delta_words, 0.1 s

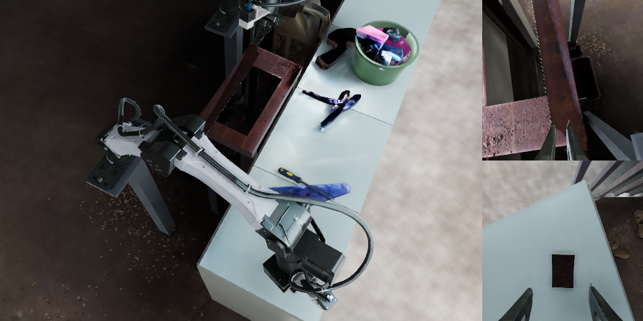R 123 832 141, 15 97 -18, -77 0 -64, 54. L 51 786 792, -34 82 -47, -79 3 62, 10. Camera 876, 1 89 45, 100 -1 0

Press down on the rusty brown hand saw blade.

R left 1 down 17 near 3 tipaway 0 close 1 L left 3 down 25 away 1 tipaway 2 ccw 1 tipleft 2 close 10
